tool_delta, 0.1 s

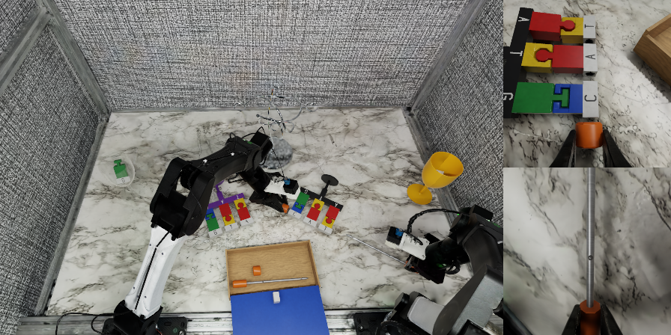R 412 803 245, -21 97 10, 52 2 86, 17. L 88 816 424, 62 70 -34, -48 0 -87, 23. Camera 844, 0 82 57, 100 0 0

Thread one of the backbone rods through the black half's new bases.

R509501515498502496483 L497501502499500499477
